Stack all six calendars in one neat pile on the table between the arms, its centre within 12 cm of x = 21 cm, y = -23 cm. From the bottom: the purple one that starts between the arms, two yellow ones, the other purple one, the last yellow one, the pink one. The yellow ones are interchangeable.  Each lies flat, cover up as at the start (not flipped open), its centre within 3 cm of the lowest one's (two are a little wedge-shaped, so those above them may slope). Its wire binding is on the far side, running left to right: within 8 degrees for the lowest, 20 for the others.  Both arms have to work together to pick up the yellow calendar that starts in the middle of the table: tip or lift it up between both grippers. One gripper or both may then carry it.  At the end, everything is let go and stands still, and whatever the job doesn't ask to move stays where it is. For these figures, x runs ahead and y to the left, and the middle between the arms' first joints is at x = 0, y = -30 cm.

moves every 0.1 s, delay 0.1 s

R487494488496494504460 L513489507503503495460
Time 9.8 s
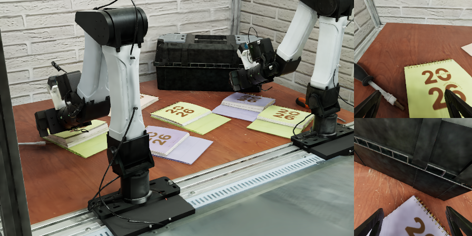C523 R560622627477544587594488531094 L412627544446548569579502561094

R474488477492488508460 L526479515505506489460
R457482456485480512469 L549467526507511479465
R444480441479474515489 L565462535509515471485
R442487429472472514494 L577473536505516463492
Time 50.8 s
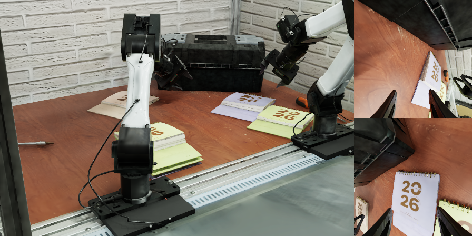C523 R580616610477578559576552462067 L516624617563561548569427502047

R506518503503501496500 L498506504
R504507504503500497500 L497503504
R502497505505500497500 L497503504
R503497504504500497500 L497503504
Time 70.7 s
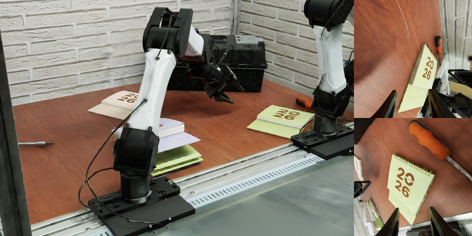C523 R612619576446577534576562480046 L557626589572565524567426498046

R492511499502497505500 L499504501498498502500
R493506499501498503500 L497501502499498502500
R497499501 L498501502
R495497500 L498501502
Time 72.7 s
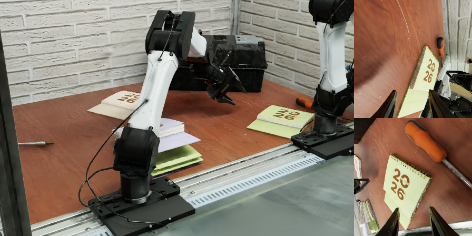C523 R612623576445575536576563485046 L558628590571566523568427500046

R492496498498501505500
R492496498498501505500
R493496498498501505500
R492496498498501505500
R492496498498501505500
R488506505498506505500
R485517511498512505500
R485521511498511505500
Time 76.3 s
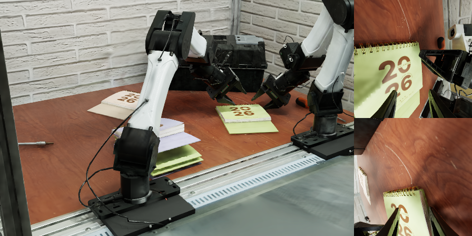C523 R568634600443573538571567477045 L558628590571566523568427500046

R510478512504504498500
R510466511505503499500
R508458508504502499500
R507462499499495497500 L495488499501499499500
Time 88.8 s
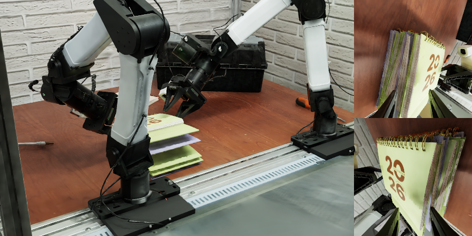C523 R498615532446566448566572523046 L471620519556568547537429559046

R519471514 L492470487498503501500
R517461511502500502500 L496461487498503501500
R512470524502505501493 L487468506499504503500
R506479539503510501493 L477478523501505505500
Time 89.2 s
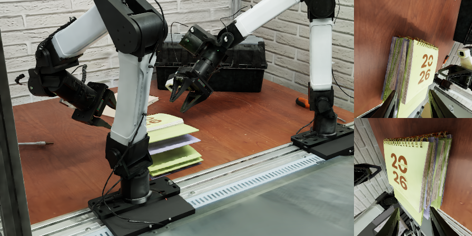C523 R501608535445566449565573523044 L464613518553569548540429557046

R502493556504516500500 L466489543503506507500
R501501563505519499500 L460494556506507509500
R499505566506520499500 L458495567509506512500
R497508568506521499500 L457494572511505513500
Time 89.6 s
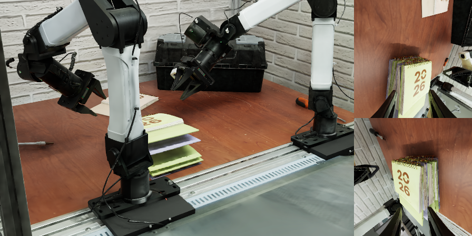C523 R502606550438566459567573515039 L452611532552570549549429551046

R494511570506522499500 L462496576512505512500
R493513571506523500500 L465497579513504511500
R493514571507523500500 L472500582514505510500
R493513571507523501500 L476500584515505510500
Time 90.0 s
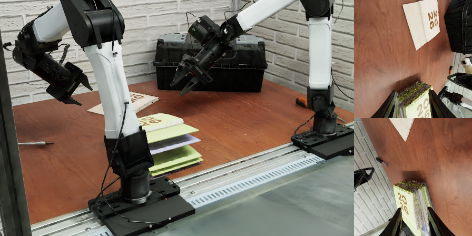C523 R500610571431569477570571503039 L438614560546570554562431537046

R493514572507523501500 L483500587516505509500
R494515572507523502500 L488501588517505509500
R494517572507523502500 L495503589519506508500
R495518572507523502500 L500504590519507508500
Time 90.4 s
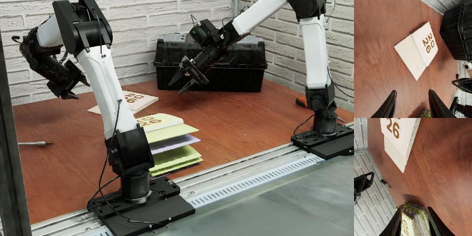C523 R499616588428569492570571493039 L433619584544567561570433524046

R496518566507521501500 L506505580518506506500
R498517560507519501500 L511504571517506505500
R500510542505514501500 L511508544512504502500
R502504527504510501500 L506511525508502501500
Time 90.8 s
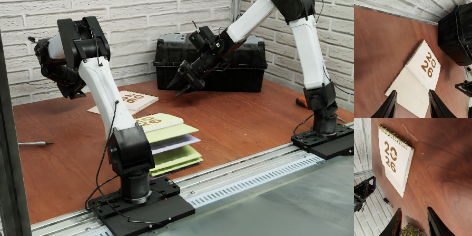C523 R497624603428570507568572484039 L434626607544560567576435508046

R503499518503507501500 L503504511505500500500
R503498514503505500500 L502498507503500500500
R504500513502505499500 L503496505
R505501512502504499500 L503495504
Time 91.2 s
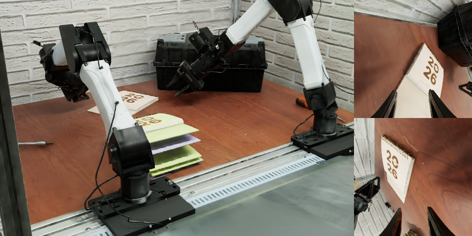C523 R497624606428568510567573483039 L435629611544557569577436504046

R505500512502504499500 L503496504
R504500511502504499500 L503496504
R504500511502504499500 L503496504
R505500512502504499500 L503495504
R505500512502504499500 L503494504
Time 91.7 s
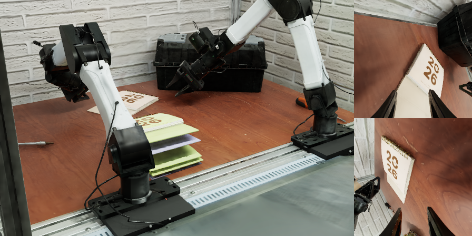C523 R497624606428569511567573483039 L435629611545557569576436504046

R504500511502504499500 L502494503
R504500511501504499500 L502494503
R504500511501504499500 L503494504
R504500511502504499500 L503494504
R504500511502504499500 L502494503
R504500511502504499500 L501494503
R505500511501504499500 L502494503
R505500511501504499500 L502494504
R504500510501504500500 L502494504
R504500510501503500500 L502494503
R504500510501503500500 L502494504
R504500509501503499500 L502494504
R504500508501503499500 L502494504
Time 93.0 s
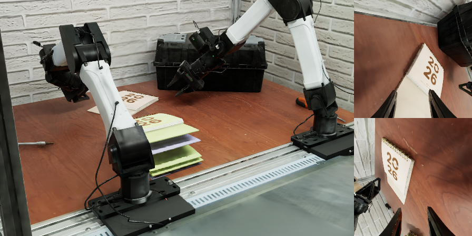C523 R497624607428569511567573483039 L435629611545557569576435504046

R503500508501503499500 L502494503
R503501508501503499500 L502494503
R503500508 L501494503
R503500507 L507503513
R503500507 L514512523501502499500
R503500507 L514518521
R503500507 L515520513
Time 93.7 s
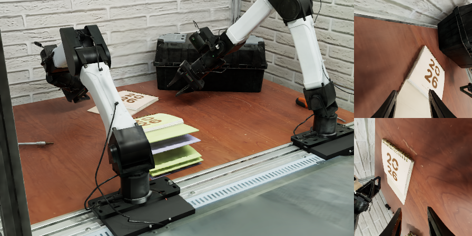C523 R497624607428569512567573483039 L436632615545556569576435503046

R503500507 L511514504
R503500507 L505508501
R502500506 L504508500
R502500503 L504509499
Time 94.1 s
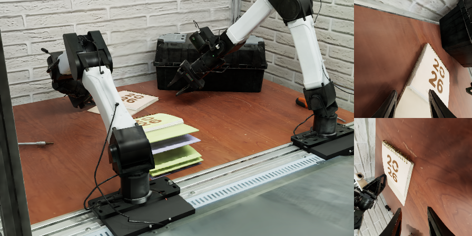C523 R497624608429569513567572483039 L440637616547556569575434502046

L505509498499499500500
L507512494497498500500
L512515490494499499500
L517518485491498498500
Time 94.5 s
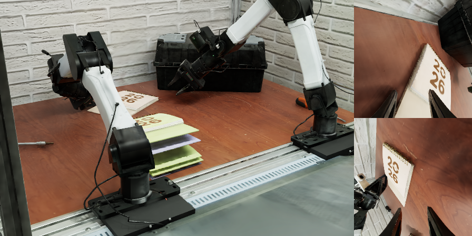C523 R497624609429569514567573482039 L440637617547553571576435498046

L523519479489499496500
L528518474488499496500
L531518470488499496500
L533517467488499496500
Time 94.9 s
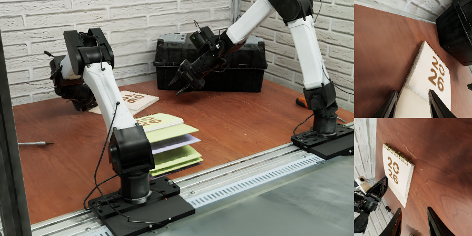C523 R497624609429569514567572482039 L442637614546552572577436497046

L535517467488499496500
L535516468488499496500
L535516469489499496500
L536516469489499497500
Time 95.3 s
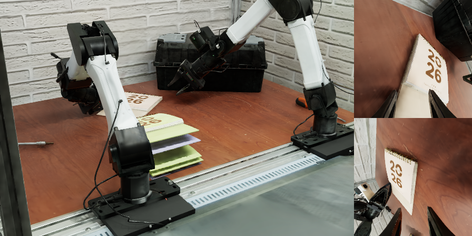C523 R497624609429569514567572482039 L449637607547552571576435497046

L536515470489499497500
L537515471489499497500
L537514472489499497500
L537514472490498497500
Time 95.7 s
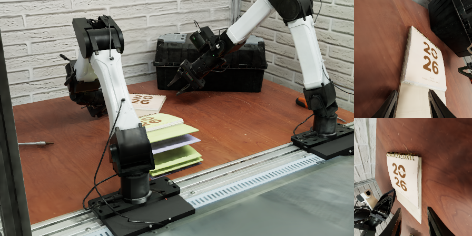C523 R498624609429569514567572482039 L457637601548552571576435497046

L537514474490498498500
L537514474490498498500
L531513478490498498500
L527514480490498498500
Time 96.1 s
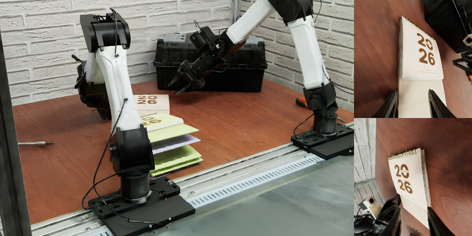C523 R498624609429569514567572482039 L467637596548552570576435497046

L518514484490498498500
L513514486490498498500
L505502492494497500500
L500490498498497502500
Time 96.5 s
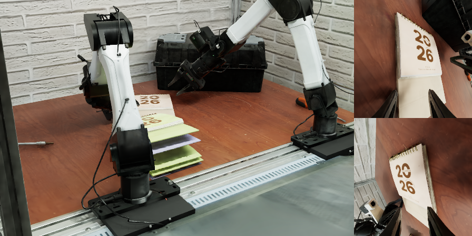C523 R498624609429569514567572482039 L470637595548552570575434497046

L496479501499497503500
L492468503500497503500
L491456504500498503500
L490445506502498503500
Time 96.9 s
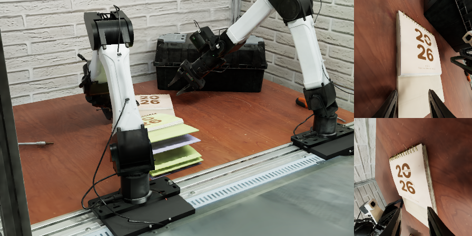C523 R498624609429569514567572482039 L469636594548554569575434500046

R510491493501498501500 L490447513499497500493
R520482487501496501500 L488456518494495497493
R530472479502493502500 L487470523487492494500
R532460476503489503500 L487483522482491491500
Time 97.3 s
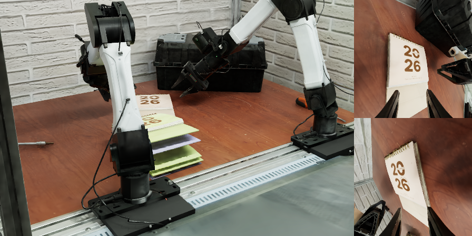C523 R504623606430571513568571481039 L467619602547553570574433501039

R512468484503484504500 L489501519477489488500
R493483492502480502500 L492513514473489486500
R478504500500481500500 L495521509473489486500
R471514505498484500500 L496523506475489487500
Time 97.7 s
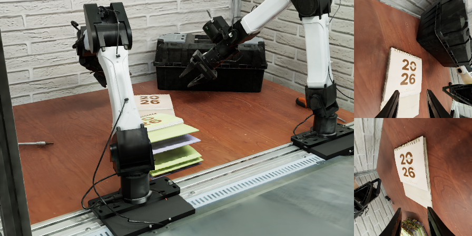C523 R506615605427568508567573490039 L463617610548558565567427516039

R481524501498489499500 L498529499480492491500
R491529496498492500500 L500534494486494495500
R496519494499495501500 L500526493491496498500
R496509496501496502500 L500515494494497500500
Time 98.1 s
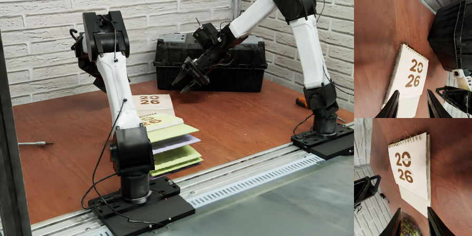C523 R501622606429570500570571494039 L463625611551564558558425531039

R496503497501496502500 L499507497497497501500
R496501497501496503500 L499504498497498502500
R496502497501496502500 L499504498497498502500
R496502497501496502500 L499503498498498502500
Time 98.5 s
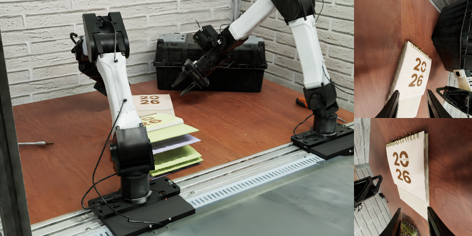C523 R501623606428570499570571495039 L463627610551564558557425533039

R497503497500497502500 L499503498498498502500
R497502497500497502500 L499503498498498502500
R497503496500497502500 L499503498498498502500
R497503496500497502500 L499503498498498502500
R497503496500497502500 L499503498498498502500
R497503496500497501500 L500502498
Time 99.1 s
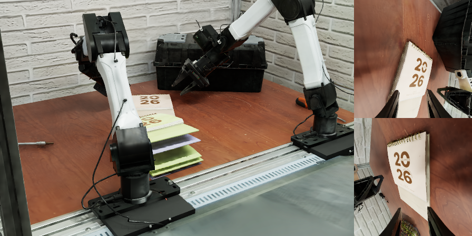C523 R501623606428569500569572495039 L463628610549565557557426535039

R498503496500497501500
R498503496500497501500 L501497500
R498503496500497501500 L501495501
R498503496500497501500 L502494501
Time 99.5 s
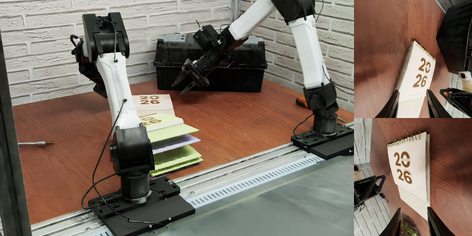C523 R501623606428569500569572495039 L462630609548567557558427537039

R498503496500497501500 L502494501
R498503496499497501500 L502494501
R498503497 L502494501
R499503497 L502494501
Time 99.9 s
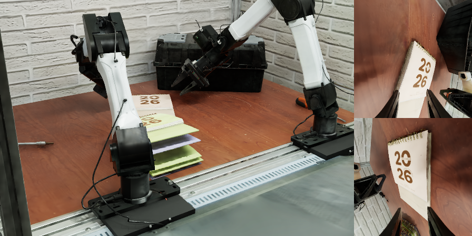C523 R501623606428569499569572496039 L462630610548567557558427537039

R499501499 L502494501
L502494501
L502494501
L501494501
L501494501
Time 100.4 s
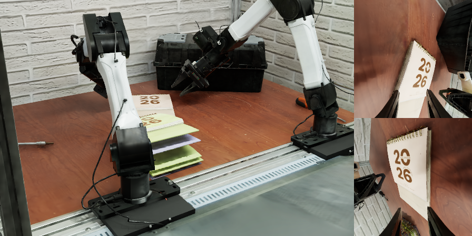C523 R501624605427569498569572496039 L463630610548567557558427537039

L500494501
L499494501
L499494501
L499494501
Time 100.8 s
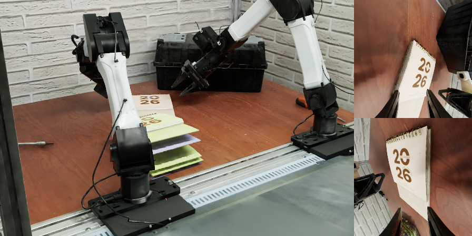C523 R501624605428569497569572496039 L463630610548567557558427537039

L499495501
R511494494503502500500 L500489502
R523488488505503500500 L500483503501499500500
R518487495511507501500 L502484506501497500500
R503479511518512503500 L503484509501494500500
R478483529519512505500 L503490510502494501500
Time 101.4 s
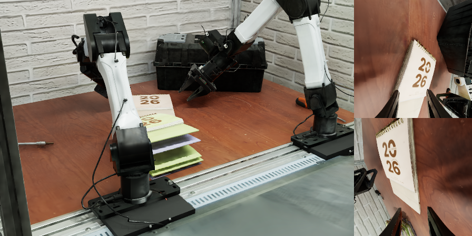C523 R507626602429571500571571496039 L463630610548567556557427539039

R465494534515511504500 L502496510503495501500
R471504526510508503500 L499503506503497501500
R482511518506507502500 L497509504502498501500
R492512509504505501500 L498513503
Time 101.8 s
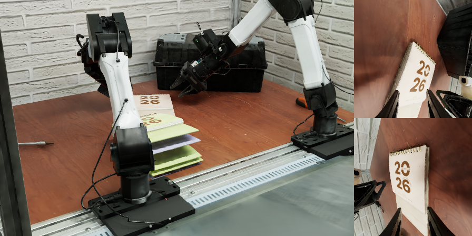C523 R499628609428568515569572501039 L465631612546567559555427540039

R493512505503504502500 L500517503
R494513502502503501500 L501521502
R495513500 L503521501
R495511499 L503523501
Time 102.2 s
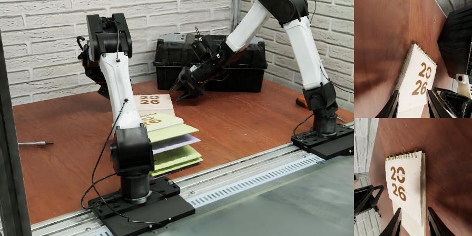C523 R498631611428567517568573501039 L465632613545566560556427539039

R495510499 L503526500
R497511498500503499500 L503528498497499499500
R499512496499503497500 L504529496495499499500
R500513495498503496500 L506528494494499499500
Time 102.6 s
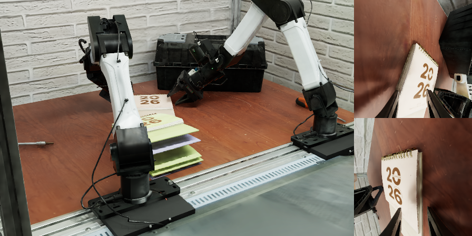C523 R497634611428567517568573502039 L466635613544566561556427539039

R500516493497503495500 L507527494494499499500
R498517491496502495500 L512527492493500498500
R496518489495501494500 L518529490492501497500
R494514489496500496500 L523526490493503495500
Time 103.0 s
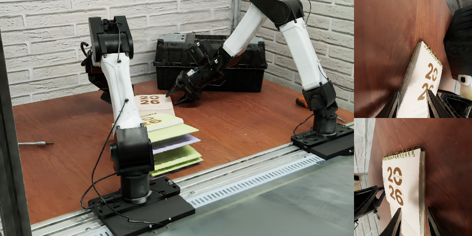C523 R495634611427566518567574502039 L466638612543567560556428541039

R493510489497500497500 L527523490493505494500
R490503491498500500500 L530516492495506493500
R486495492500499502500 L533510494497508493500
R483488494501498505500 L532503497499508493500
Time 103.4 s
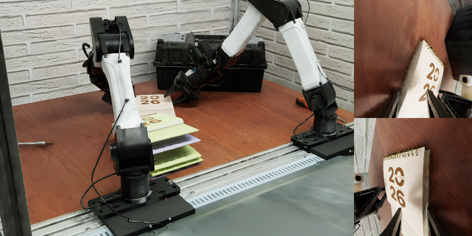C523 R494634610427566518567574502039 L467638612543567560556428541039

R479480496503498507500 L531496501502509493500
R478463497504498509500 L531478503504509493500
R476446498505498511500 L530460505506509494500
R476432497505497511500 L532446504506509494500
R476419496505497512500 L533432503506510493500
